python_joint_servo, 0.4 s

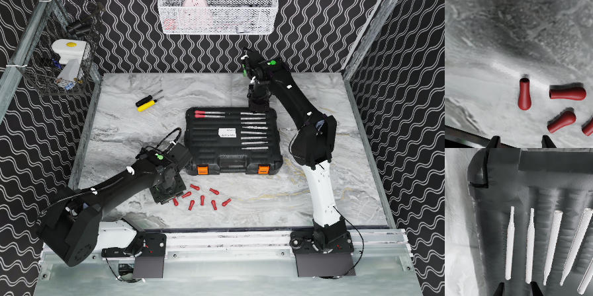R joints 24 136 138 -81 3 113, 457 -107 137, 18 3 -98, -98 -1 -18, 18. L joints -37 74 43 -59 1 -64, 148 191 69, -1 0 -100, 45 -89 -1, 29. Camera -148 40 944, 48 -2 -88, -2 -100 2
right.servo_j([0.427, 2.380, 2.409, -1.421, 0.060, 1.978])
right.gripper.move(0.018)
left.servo_j([-0.641, 1.292, 0.748, -1.032, 0.009, -1.111])
left.gripper.move(0.029)

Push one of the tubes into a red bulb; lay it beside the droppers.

right.servo_j([0.424, 2.390, 2.333, -1.391, 0.067, 1.974])
left.servo_j([-0.676, 1.345, 0.659, -0.889, 0.008, -1.152])
left.gripper.move(0.028)
